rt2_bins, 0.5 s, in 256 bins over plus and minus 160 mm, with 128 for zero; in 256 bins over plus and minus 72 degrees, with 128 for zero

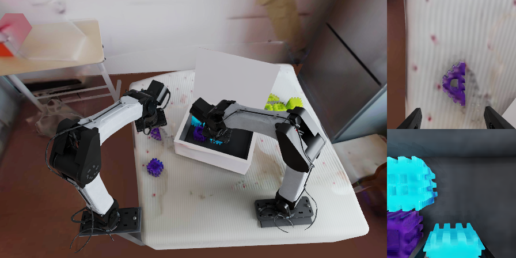R 289 -103 68, 32 -14 -94, -39 -92 0, 48. L 339 160 96, 32 8 -94, 21 -98 -1, 68. Camera -172 22 865, 53 -3 -85, -7 -100 -1

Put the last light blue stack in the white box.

0 132 133 110 125 131 128 156 128 127 128 128 128 128 72
